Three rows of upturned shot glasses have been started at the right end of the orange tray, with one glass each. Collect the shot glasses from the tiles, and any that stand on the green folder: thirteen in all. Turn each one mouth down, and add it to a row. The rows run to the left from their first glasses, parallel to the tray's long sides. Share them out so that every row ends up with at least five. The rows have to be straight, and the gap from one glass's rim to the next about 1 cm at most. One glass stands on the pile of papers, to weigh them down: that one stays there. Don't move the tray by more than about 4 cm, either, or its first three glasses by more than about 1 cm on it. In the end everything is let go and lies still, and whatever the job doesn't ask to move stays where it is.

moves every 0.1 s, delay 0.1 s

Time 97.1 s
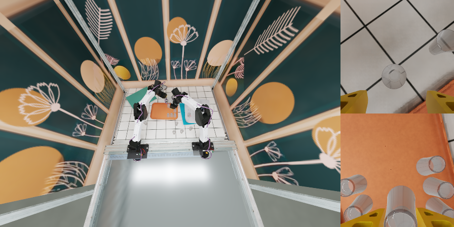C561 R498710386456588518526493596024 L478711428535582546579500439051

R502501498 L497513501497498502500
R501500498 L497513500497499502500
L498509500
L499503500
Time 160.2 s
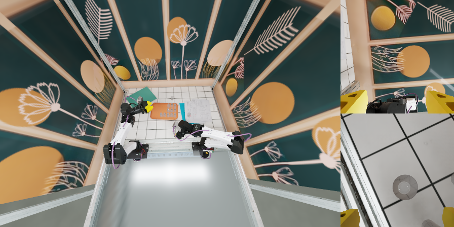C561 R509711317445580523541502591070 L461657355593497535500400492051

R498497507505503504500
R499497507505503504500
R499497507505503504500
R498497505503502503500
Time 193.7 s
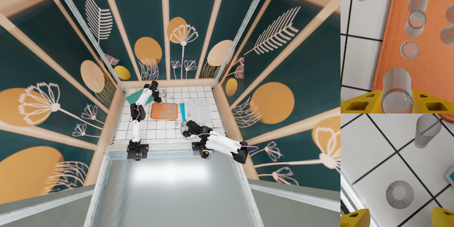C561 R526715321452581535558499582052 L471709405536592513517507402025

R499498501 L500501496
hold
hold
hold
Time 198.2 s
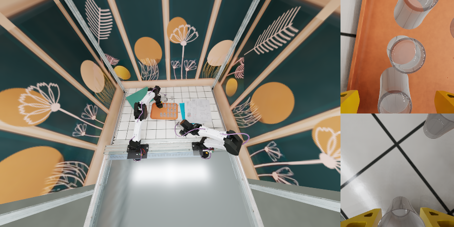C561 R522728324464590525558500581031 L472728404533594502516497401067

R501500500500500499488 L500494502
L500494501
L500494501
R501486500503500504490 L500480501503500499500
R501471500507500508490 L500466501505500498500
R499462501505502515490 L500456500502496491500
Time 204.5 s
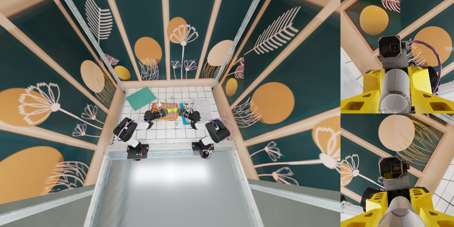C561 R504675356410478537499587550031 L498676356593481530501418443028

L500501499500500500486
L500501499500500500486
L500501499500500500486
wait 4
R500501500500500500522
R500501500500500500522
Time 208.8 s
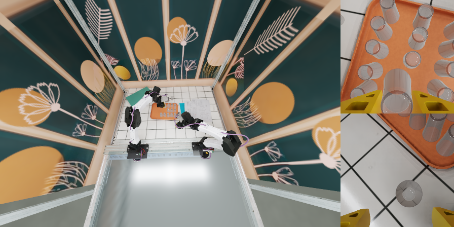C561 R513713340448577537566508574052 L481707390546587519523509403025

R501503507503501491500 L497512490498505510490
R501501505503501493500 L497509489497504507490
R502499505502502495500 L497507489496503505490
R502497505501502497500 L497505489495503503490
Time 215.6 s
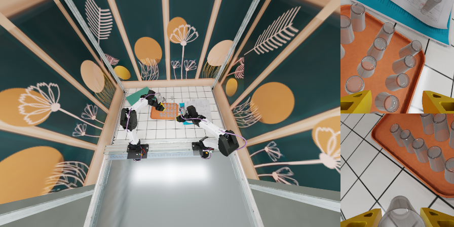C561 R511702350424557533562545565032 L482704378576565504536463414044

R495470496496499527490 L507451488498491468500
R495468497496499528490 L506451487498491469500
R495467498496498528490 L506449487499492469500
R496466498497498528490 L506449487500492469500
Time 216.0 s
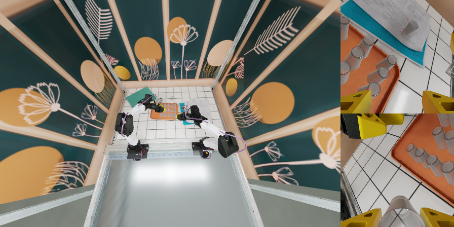C561 R511696351414539533551562560032 L483698372588546510536447424044

R496466498497498527490 L506450486500492469500
R495468499497499527490 L506450484500492469500
R495469500497499526490 L506448484501491469500
R494471502496500526490 L508446481503492469500
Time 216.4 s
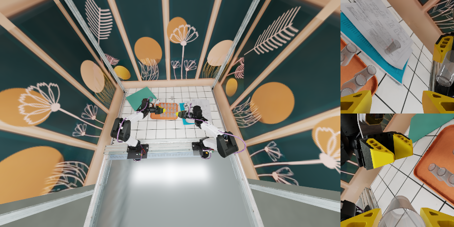C561 R510687353408518534535574557032 L484694367595526519532431435044

R494471502497500525490 L508445481504492470500
R496476499499500520490 L504449489507492476500
R495478497500500518490 L502451491507491478500
R494481497500500516490 L500455492508491480500
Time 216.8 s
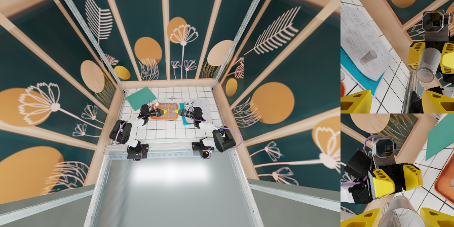C561 R509681356406501535520583553032 L487689360597508524520420443044

R493485497499500515490 L500460490507491482500
R494489497498501513490 L499464491507492483500
R497491496499502510490 L497466495508493486500
R497493496499502509490 L497468495508493487500
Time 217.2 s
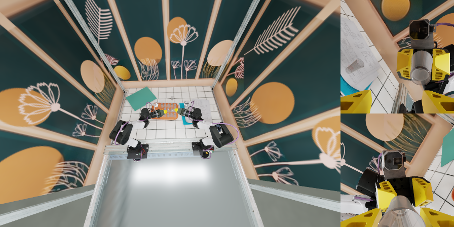C561 R506677357406490534509585552032 L489685358596497529514417446044

R496496496499502509490 L499470496507493487500
R494499497498502510490 L501473494506493487500
R494500497497503510490 L501475494506493487500
R498498496499503508490 L498478497506494489500
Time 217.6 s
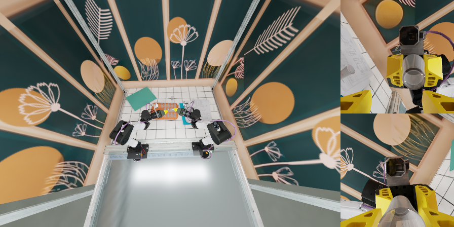C561 R504676357407483534503586551032 L490682356594490533510416447044

R501496496500503506490 L495481500506494491500
R503497496500503504490 L494484502506495493500
R502500496499502503490 L494487501506496495500
R501503496 L495488500505497496500
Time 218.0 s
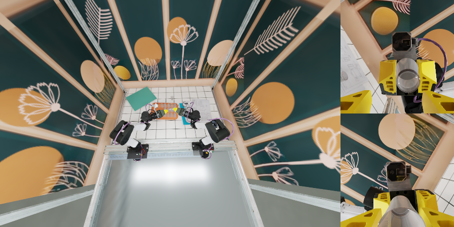C561 R504675357409479535500586551032 L491680356592486535507415447044

R501504496 L496489499505497496500
R501504497 L496490499505497496500
R501502499 L497490499505498497500
L498492499504499498500
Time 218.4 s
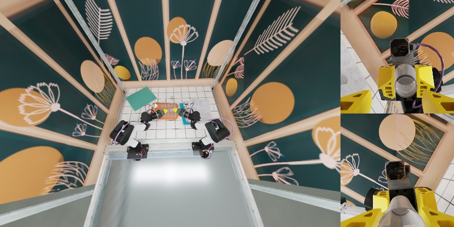C561 R504676356409478536499587550032 L490678356591483537507416446044

L500495499
L500497499
hold
hold
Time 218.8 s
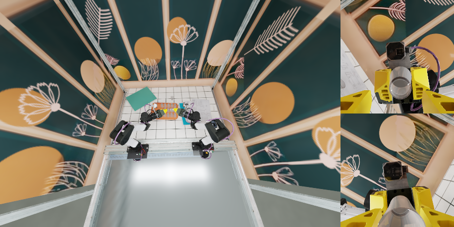C561 R504675356410477537499587550032 L490677356591481537506418444044

hold
L507498499500502500507
L513496500500504500507
L515496501500504500505
L515496504500504500500
L514500505499503501500
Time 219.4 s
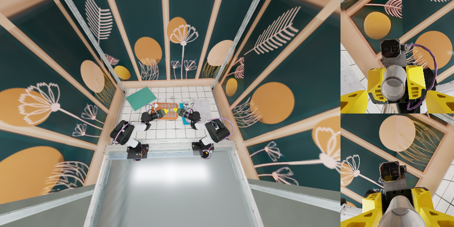C561 R504675356410477537499587550032 L492676355592480535504418443051

L513501505499503501500
L511501505499503501500
L511502505
L512502505499503501500
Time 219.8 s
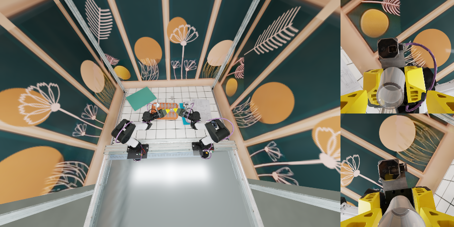C561 R504675356410477537499587550032 L495675355592480532502418442051

L512502504499503501500
L509501505
L506501504
L504501504
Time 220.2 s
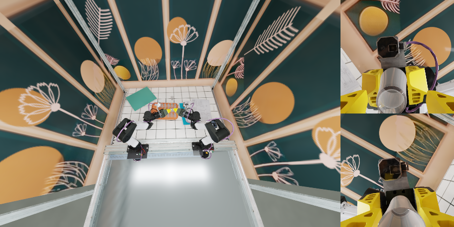C561 R504675356410477537499587550032 L497676355593480531501418443051

L504501504
L504501504
L504501503
L503503501
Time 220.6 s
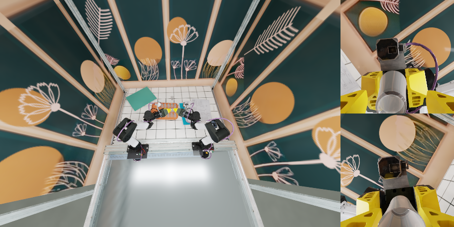C561 R504675356410477537499587550032 L498675356593479531501418442051

L502504500
L501504499
L501503499
L501502499
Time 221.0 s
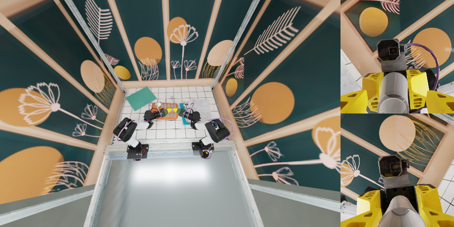C561 R504675356410477537499587550032 L498676356593480531501418443051

hold
hold
hold
hold
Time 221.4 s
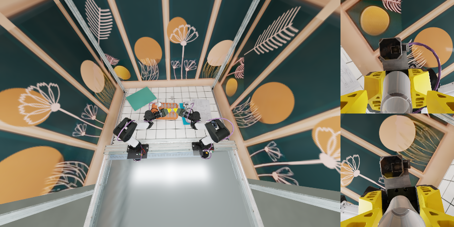C561 R504675356410477537499587550032 L498676356593481531502418443051

L500499500500500500460
L500499500500500500460
L500499500500500500477
L500499500501500500487
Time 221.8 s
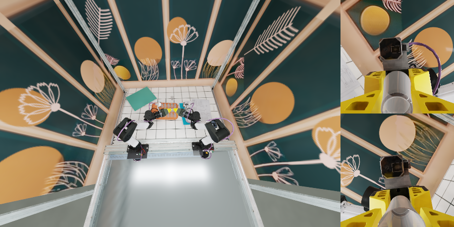C561 R504675356410477537499587550032 L498676356593481531502417444025

L500499500501500500487
L500499500501500500487
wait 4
R500501500500500499522
R500501500500500499522
R500500500500500499516
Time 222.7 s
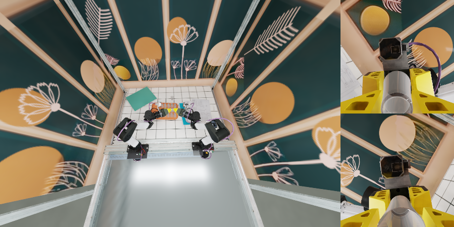C561 R504676356410478537499587550044 L498676356593481531502418443025

hold
hold
R500497499
R508498503502501496500 L493502500502501505490
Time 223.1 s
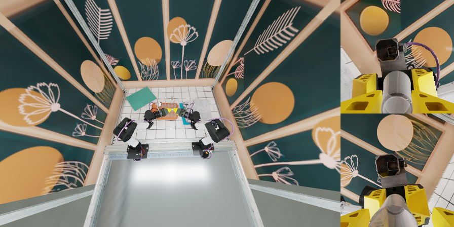C561 R504677356410479537500588548052 L499676356593481530502418443025

R516500508502501491500 L486502501504503510490
R519504519503501485500 L479503502508505516490
R519509529502502480500 L473500504511505519490
R510513536501501477500 L474504503512507521490
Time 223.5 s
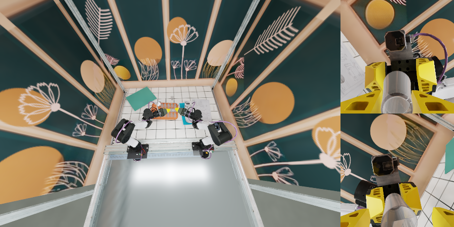C561 R509677359409487539508586550052 L495677357596489527508421439025

R506517537501500476500 L475512501511509524490
R503520537500500475500 L476520501509510525490
R503525539499501475500 L475523501508510526490
R502531540497502474500 L475525499508510526490
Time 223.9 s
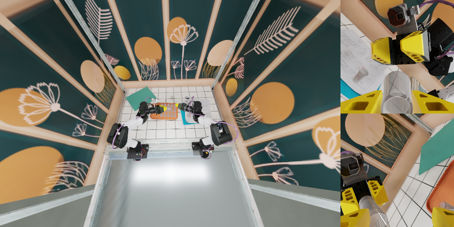C561 R510678371409505540528580553052 L487677361597506522520434428025

R502534540497503474500 L474526498508510526490
R502533540498503474500 L474528497507510525490
R502531542499504473500 L474532497506509526490
R502531542499505473500 L474538498504509526490
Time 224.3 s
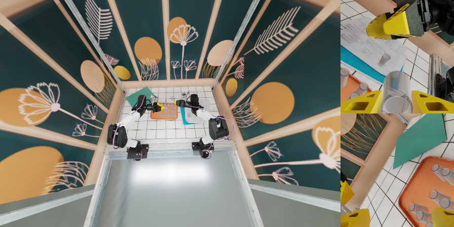C561 R508685382412526540546572552052 L481678365595527517529451418025

R502530541499505473500 L474540498504508527490
R501531540499505473500 L473539501505507527490
R500532539499504473500 L472537501506507527490
R499532538499504473500 L472536502506506527490
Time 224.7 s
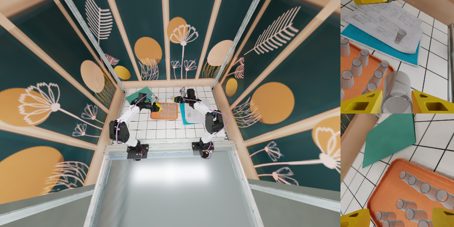C561 R508691395423546544563558551052 L476685367588547513531467411025

R500532538499504472500 L472536503506506527490
R500532537499505472500 L474535503506506527490
R501532537499505472500 L475535504506506528490
R502534535499505472500 L476535504507506528490
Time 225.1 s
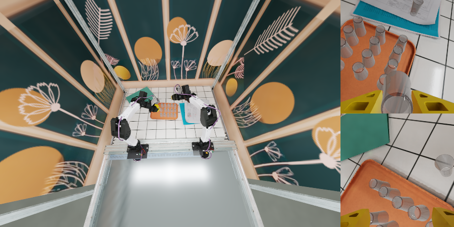C561 R505697407437562547577541550052 L470692370575565514530485406025

R503535534499505473500 L478535504507506527490
R505530523498504479500 L483528501504504520490
R505528519498504481500 L486526499503504518490
R505525517498504483500 L488524499502503516490
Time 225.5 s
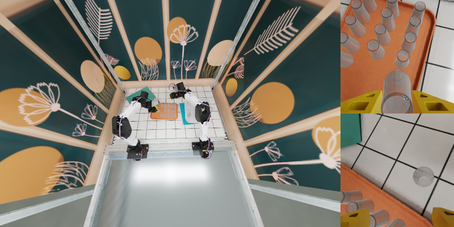C561 R503704417452574548584523548052 L465699372560578518526502403025

R503523519499503484500 L489524498501503516490
R502523516499503486500 L490524498500502514490
R503523512498503487500 L491523498500501513490
R503521509498503489500 L492521497500500511490
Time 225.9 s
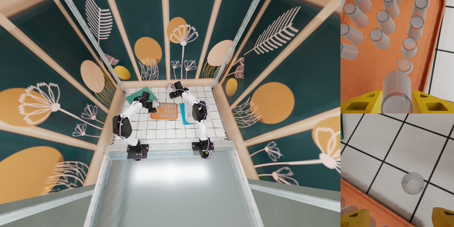C561 R503708421462578549587512547052 L464703373551583520521510403025

R503519509499503490500 L493521496499500510490
R503519508499503491500 L493521496499500509490
R502519509499503491500 L493520497499500508490
R502519509499502491500 L494520497499500508490
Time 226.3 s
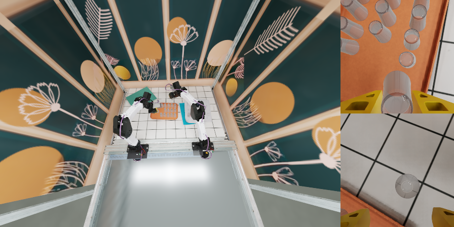C561 R502710423468581549588506546052 L463705373545587521519514403025

R502517507499502493500 L495518497499500506490
R503515504499502494500 L495517497498499505490
R503512503499502496500 L495516497497499504490
R502511503499502497500 L495514497497499503490
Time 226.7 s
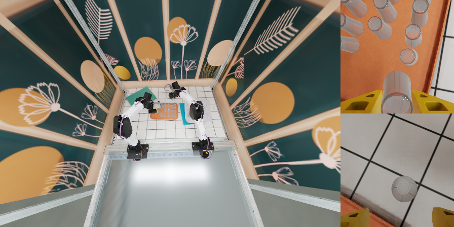C561 R502712424472582550589502546052 L463706373543588522517517403025

R502511503499502497500 L496514496497499503490
R501511503499502497500 L496514496497498503490
R501510503499501497500 L497512497497498502490
R501507502 L498508498498499501490
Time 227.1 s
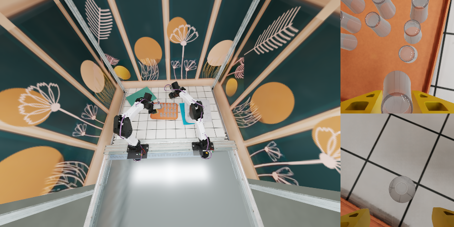C561 R503714425474583550589501545052 L462708373541589521517516403025

R501503501 L499503500
hold
R500497501
hold
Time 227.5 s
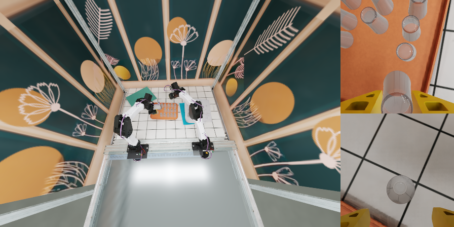C561 R503715425476584549589500545052 L462710372540589521517515403025

hold
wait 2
R498510505499500500494 L501512502495500501490
R496518508499500500494 L502523503492500503490
R496523509 L503526504491500503490
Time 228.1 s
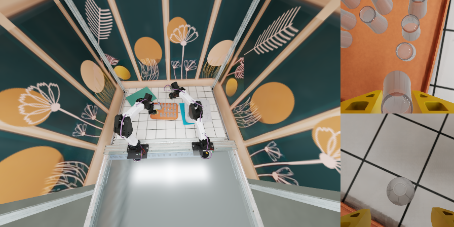C561 R502715426475583549589500545049 L462712372539590519517513402025

R497526507 L503521505493500502490
R496519508 L504510506496500501490
R495511510 L505505507498500501490
R495506511502500502500 L505504507498500501490
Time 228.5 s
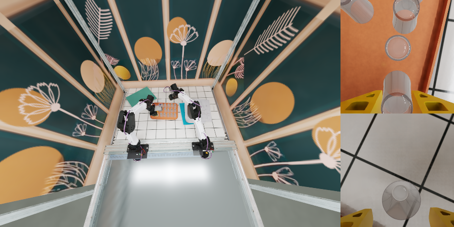C561 R502724427477586546589500545047 L461721372537593510517504401025

R495502511503500502500 L504502506
R496503510 L504501505
R497505507 L504501505499500500490
R497507507 L504502506
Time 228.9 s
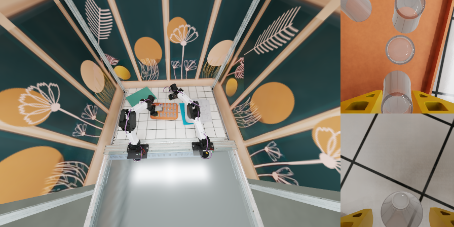C561 R501725428477585547589500545047 L462724373536593507516501401025

R496507508 L504504506498500501490
R496506509 L504503505
R496503508 L504499506
R497500507 L504497504
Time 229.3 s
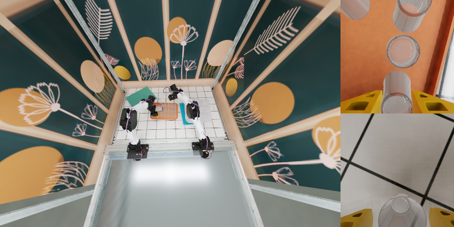C561 R501728429477586546589500545047 L462726373535594505516500401025

R497498506 L504497504
R497498506 L504497504
R497499506 L504497504
R497499506 L503497504
R497499506 L503497503
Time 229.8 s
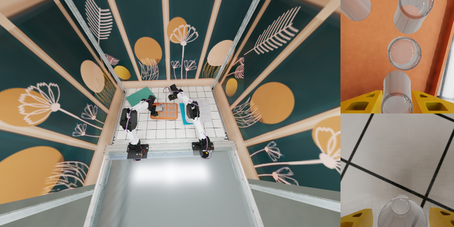C561 R501728429477586546589500545047 L462726374535594506516500401025

R498500505 L501497501
R499501503 L500498499
hold
hold
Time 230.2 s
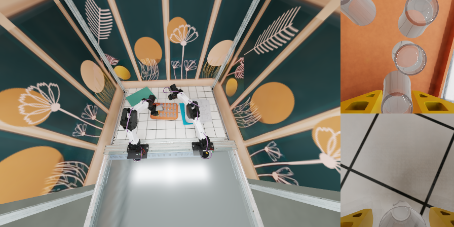C561 R500728431476584548589500545047 L463726375535593507516501401025

hold
hold
hold
R500500499499500500472 L500499499499500500540
R500501499499500500472 L500500499499500500540
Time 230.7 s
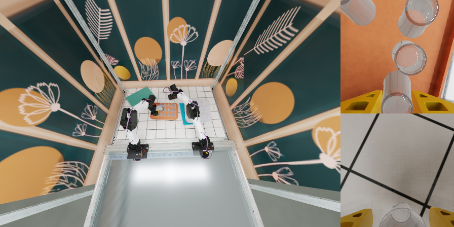C561 R500728431476584548589500545041 L463726375535593507516501401031

R500500499499500500485 L500500499499500500533
R500500499499500500488 L499501498499500500507
R501500499499500500488 L499501498
R501500498499500499488 L499501498
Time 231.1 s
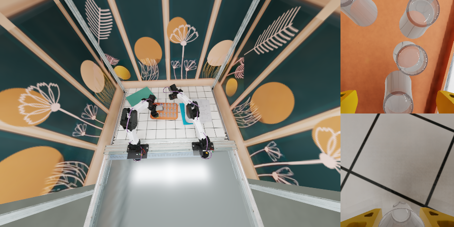C561 R500728431476584549589500545031 L463725375535593507516501401069

R501500497 L499501498
R500500497
R502487497500500500490 L500487499503500498500
R502473498501500501490 L500472499507500497500
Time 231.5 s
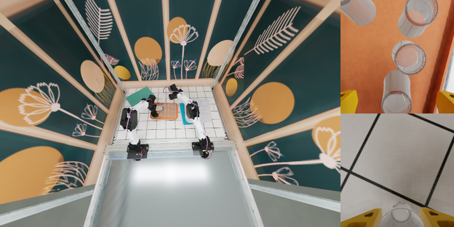C561 R500728431476584549589500545031 L463725375535593506516501401069

R502460495501500508490 L500464499504497490500
R502448492501500515490 L501456499501494483500
R503443482501500521490 L504454497497492477500
R505432479503501526490 L505455497495491474500
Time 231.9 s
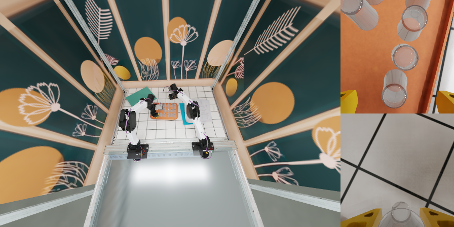C561 R500725428472585545589505546031 L463720374541591508519500402069

R503426478506502530490 L509454495494491472500
R498426480508501532490 L513452493494491471500
R495433476508500532490 L515451491494491471500
R495439473508500532490 L515451490494491470500
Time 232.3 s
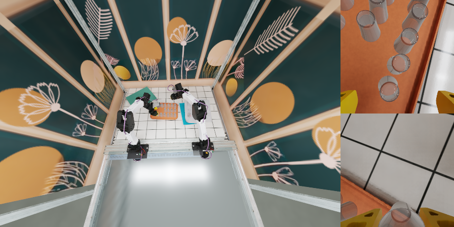C561 R504713419456579543587525543031 L464712374558581506528487405069

R496443470507500532490 L515453488493491470500
R497442469508500532490 L515457486492491470500
R498440469509500532490 L516459488493491470500
R498440468509500532490 L516458490495491470500
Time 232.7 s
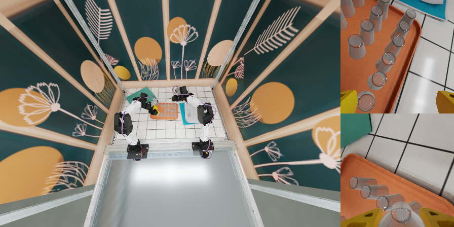C561 R505706407439567543579546540031 L467703370574567505534469411069

R498441466509500532490 L517456491497491469500
R499443465509499532490 L518454492498491469500
R500446463508499532490 L518454492498491469500
R501446462508499532490 L519453493499492469500
